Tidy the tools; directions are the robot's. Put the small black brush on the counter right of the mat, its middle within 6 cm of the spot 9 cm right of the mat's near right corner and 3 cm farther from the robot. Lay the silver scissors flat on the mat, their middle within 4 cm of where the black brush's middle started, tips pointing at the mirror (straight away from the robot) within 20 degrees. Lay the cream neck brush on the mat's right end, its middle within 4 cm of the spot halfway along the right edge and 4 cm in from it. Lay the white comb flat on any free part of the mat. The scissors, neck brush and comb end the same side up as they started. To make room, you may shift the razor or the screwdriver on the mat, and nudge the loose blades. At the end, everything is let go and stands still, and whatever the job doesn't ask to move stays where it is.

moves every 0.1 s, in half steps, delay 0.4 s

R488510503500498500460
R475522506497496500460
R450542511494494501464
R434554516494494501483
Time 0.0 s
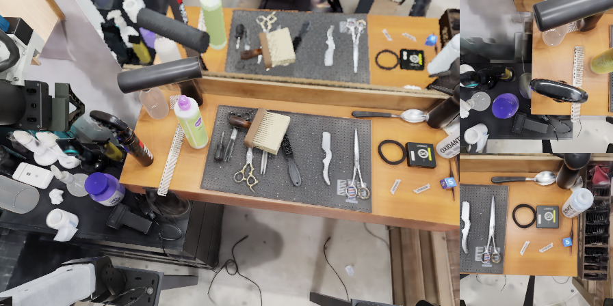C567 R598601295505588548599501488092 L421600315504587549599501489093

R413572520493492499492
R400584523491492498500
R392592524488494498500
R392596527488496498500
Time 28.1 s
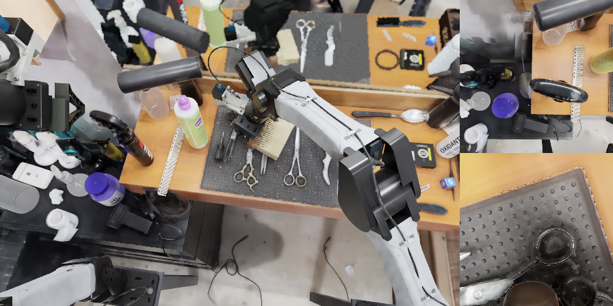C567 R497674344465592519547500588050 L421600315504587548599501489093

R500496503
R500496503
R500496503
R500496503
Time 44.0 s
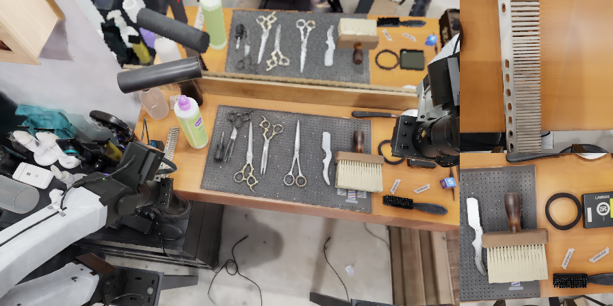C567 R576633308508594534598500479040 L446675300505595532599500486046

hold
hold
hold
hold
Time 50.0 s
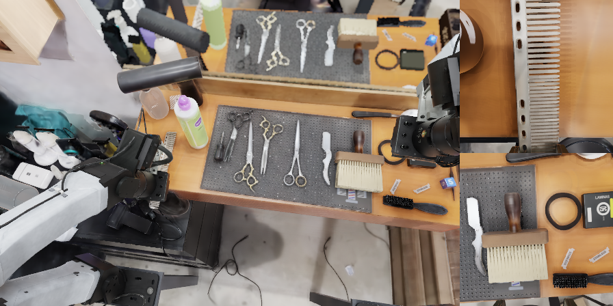C567 R576633308508594534598500479040 L443674301501597524599502487025

L512468520511498496490
L512468520511498496490
L510474516510498497490
L504486508
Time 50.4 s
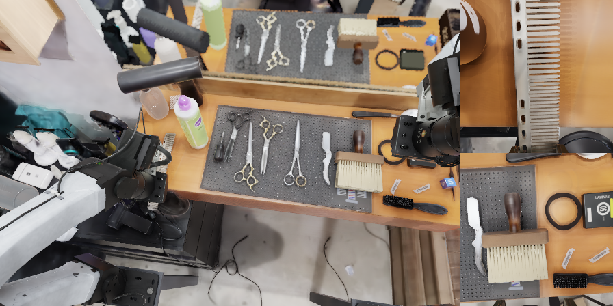C567 R576633308508594534598500479040 L443673301501597524599502487025

L500496503
hold
hold
hold
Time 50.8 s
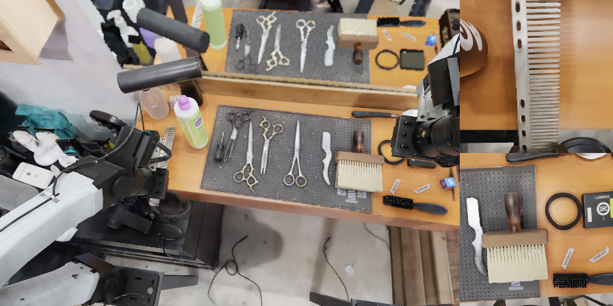C567 R576633308508594534598500479040 L445670303503596528599500487025

hold
hold
L500496484
L498494468500504500490
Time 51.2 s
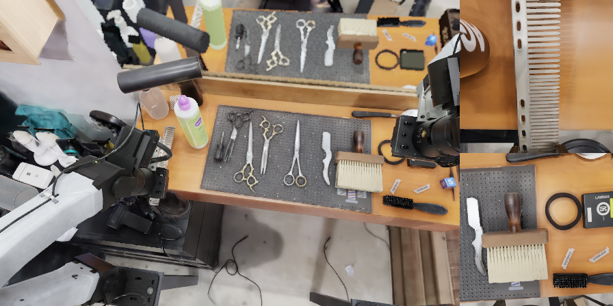C567 R576633308508594534598500479040 L445670303502596528599501488025

L496490441
L492498417497506500490
L497508411493510502490
L505510423493512502490
L522508443495518503490
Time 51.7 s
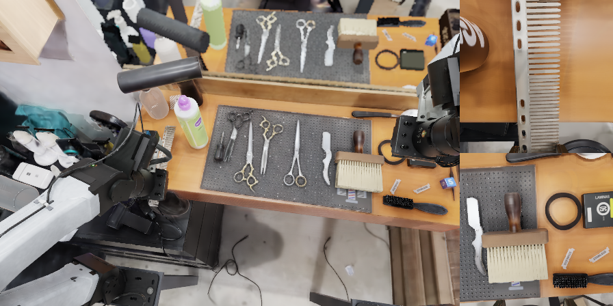C567 R576633308508594534598500479040 L445667301503595530599501486025

L535506456496524502490
L548510469495530503490
L556508478496536505490
L570506492498544503490
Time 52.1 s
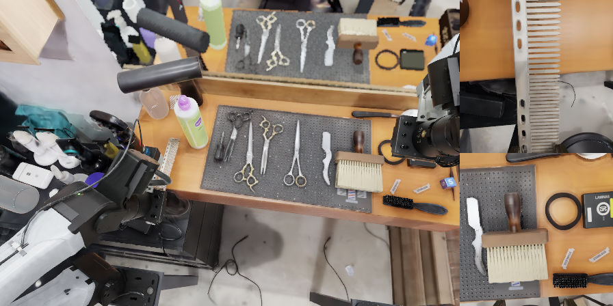C567 R576633308508594534598500479040 L448663290507595531597500478025

L585500506499552502490
L604500514499564502490
L617504517497574500490
L629506518497582500490
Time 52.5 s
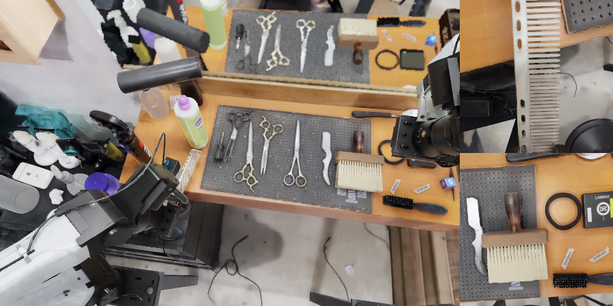C567 R576633308508594534598500479040 L458663285512595527591501458025

L634508517496590502490
L640508517496594502490
L642508518497598500490
L640508517496598499490
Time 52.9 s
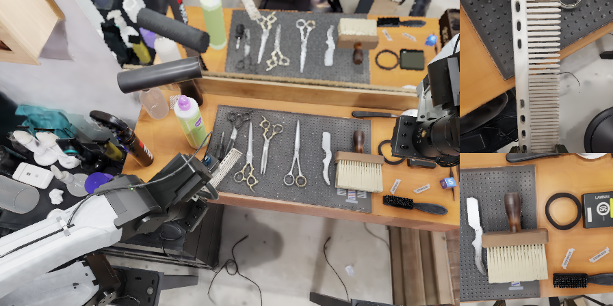C567 R576633308508594534598500479040 L476662290519595524573502432025

L634510512496598499490
L616512505496588499490
L600514503496580499490
L571518495494562501490
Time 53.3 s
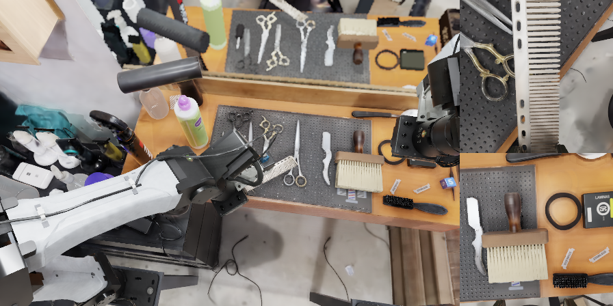C567 R576633308508594534598500479040 L496662295525596514542503409025

L549524490493550499490
L522524485492532501490
L511522486492522501490
L506518487492514501490
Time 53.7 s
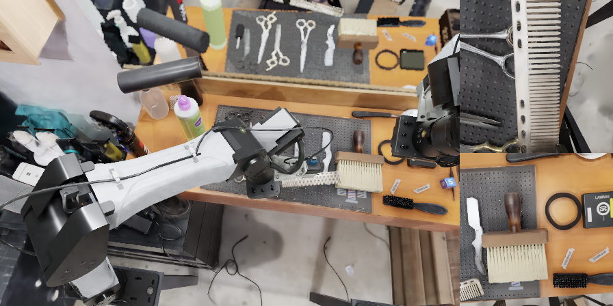C567 R576633308508594534598500479040 L515662299527596504503503400025

L504518488493510499490
L503520487492508501490
L503520487492506501490
L502518488492504501490
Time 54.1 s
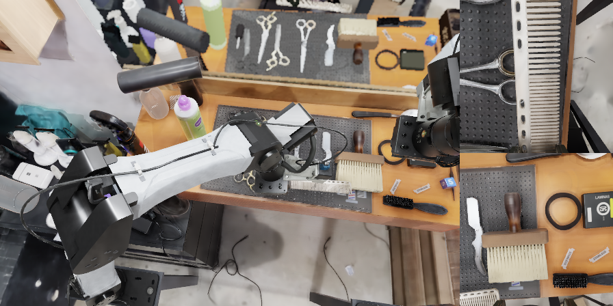C567 R576633308508594534598500479040 L519662299527596500489503401025

L502510491494504501490
L501504496
hold
hold
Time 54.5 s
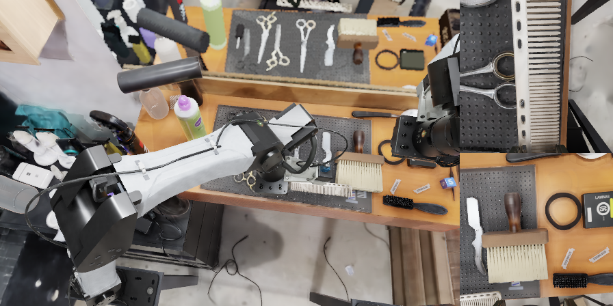C567 R576633308508594534598500479040 L519664298526596497486500401025

hold
hold
L498514499
L495528496
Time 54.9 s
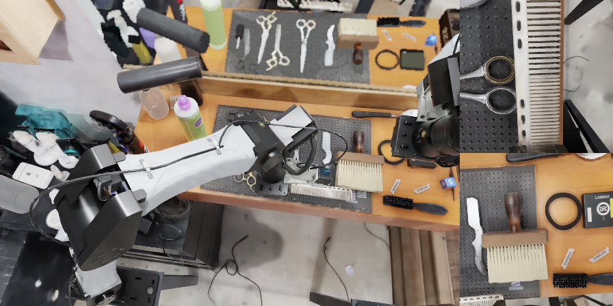C567 R576633308508594534598500479040 L519665298527596495485499401025

L494544495
L485562490
L482564488497498508490
L482558488497498508490
L487546490
L489538494
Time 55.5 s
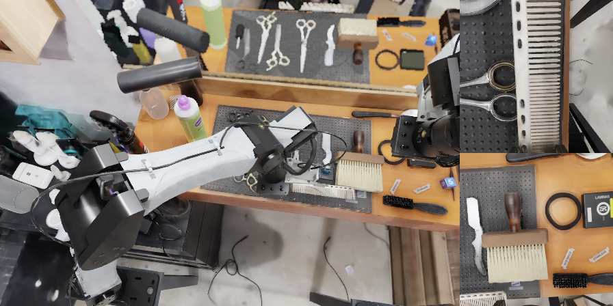C567 R576633308508594534598500479040 L521668298529596496485501401025

L488530493
L486524492
L485518493
L487518494
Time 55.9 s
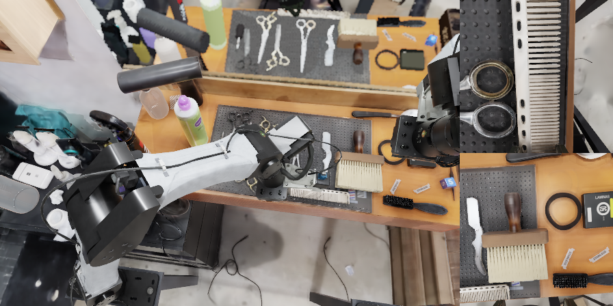C567 R576633308508594534598500479040 L520673298528596496484500401025

L487518494
L489514494
L492508497
L494506498
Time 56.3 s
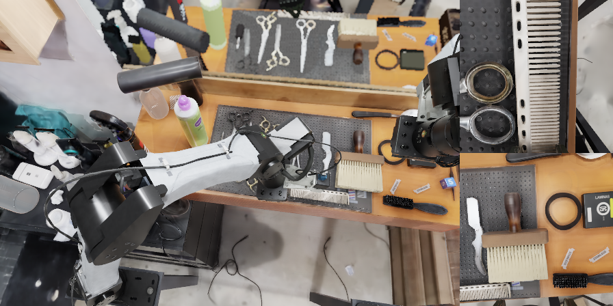C567 R576633308508594534598500479040 L520675298527596495484500401025

L494506498
L494504498
L494504498
L494502501
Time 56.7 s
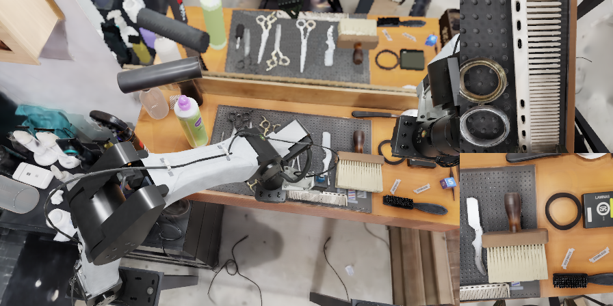C567 R576633308508594534598500479040 L520676297527596495485499401025

L494502501
L494502501
L494502501
hold
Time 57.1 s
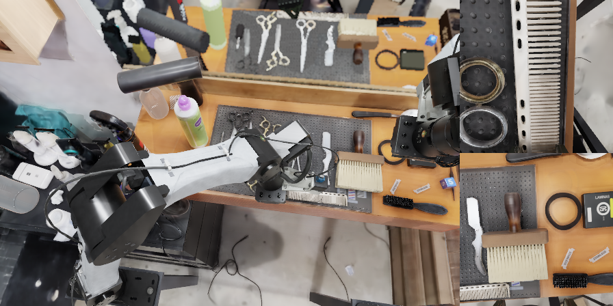C567 R576633308508594534598500479040 L520676297527596495485499401025

hold
L497500500500500500514
L497500500501500498512
L497500500501500498509
L501500506
L501500506
L502502504
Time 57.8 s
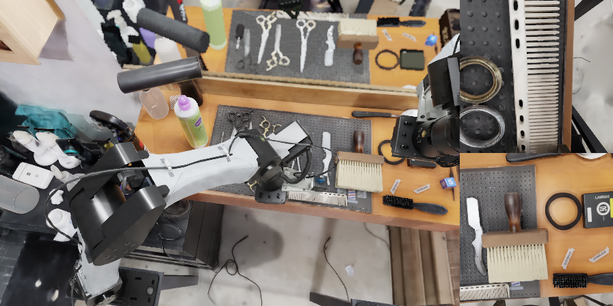C567 R576633308508594534598500479040 L519676296527596494485498401036

L502494504
L503488505502500497500
L511472512506500492500
L517456514509500489500
L519438515510500487500
L519420515510500485500
L519392508507502485500
L525370504505502484500
L532348495507502482500
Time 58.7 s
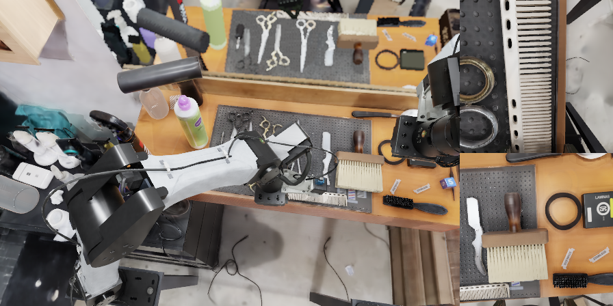C567 R576633308508594534598500479040 L519676296526596496485500401036

L532336482508502481500
L530346475507500482500
L529360470505500481500
L524394476502498484500
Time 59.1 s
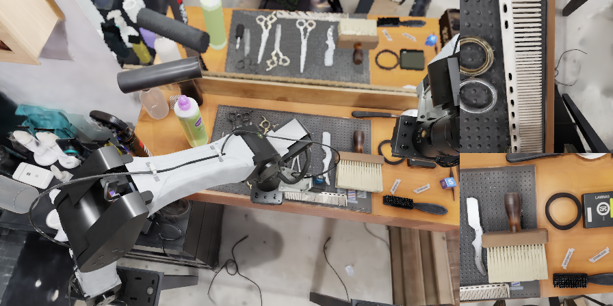C567 R576633308508594534598500479040 L516669295522597494485498401036

L518418481502496488500
L520434491503496487500
L522440497502498484500
L524442502504498482500
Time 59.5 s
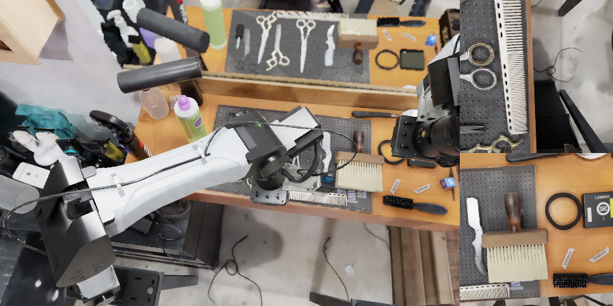C567 R576633308508594534598500479040 L516653290521598494484498401036

L524442502504498482500
L524442502504498482500
L524442502504498482500
L521450499502500484500
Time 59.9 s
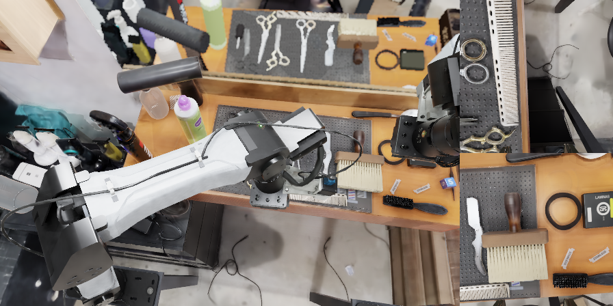C567 R576633308508594534598500479040 L515651289519598493484496401036

L514466496502500488500
L508486493
L505498494
L502502497
hold
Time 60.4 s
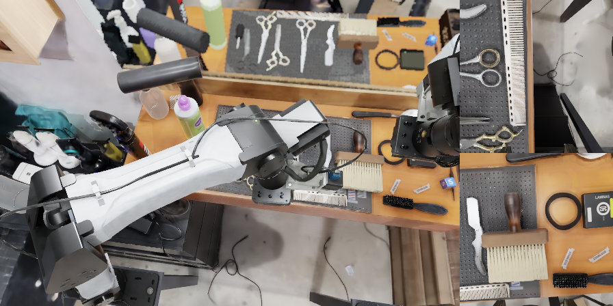C567 R576633308508594534598500479040 L517645290525597496485500401036

hold
hold
hold
hold
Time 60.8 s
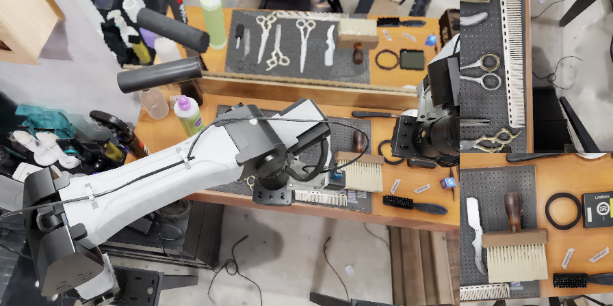C567 R576633308508594534598500479040 L518644289527596496485500401036

hold
hold
hold
hold
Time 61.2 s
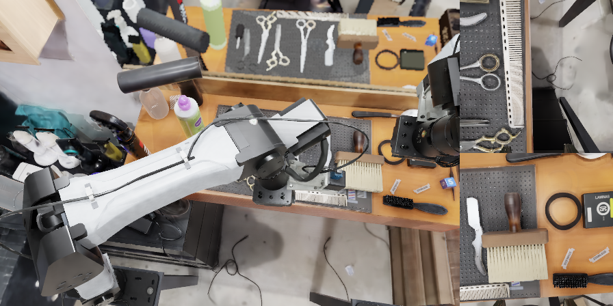C567 R576633308508594534598500479040 L518644289527596496485500401036

hold
hold
hold
hold
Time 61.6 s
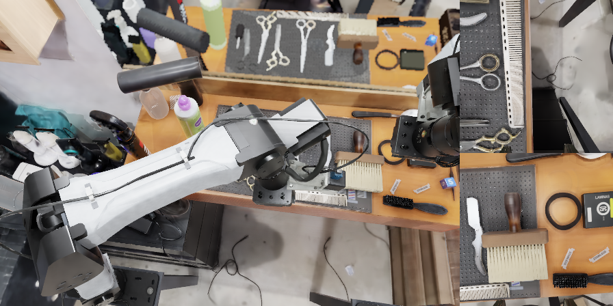C567 R576633308508594534598500479040 L518644289527596496485500401036

done
